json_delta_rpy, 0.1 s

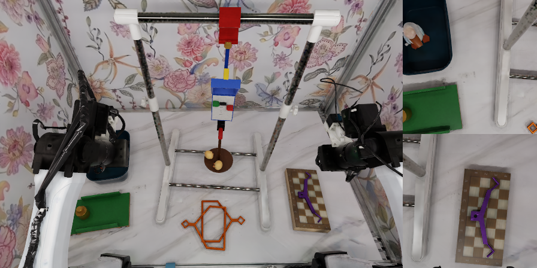R 247 -300 301, 44 -2 -90, 0 -100 2, 46. L 249 287 344, 55 1 -84, 1 -100 0, 52. Camera -129 59 887, 64 0 -77, -1 -100 0

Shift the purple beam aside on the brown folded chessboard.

{"right": {"position": {"x": -0.3, "y": -3.1, "z": -12.7}, "rotation": {"roll": -0.2, "pitch": 1.8, "yaw": 0.5}, "grip": 0.46}, "left": {"grip": 0.54}}
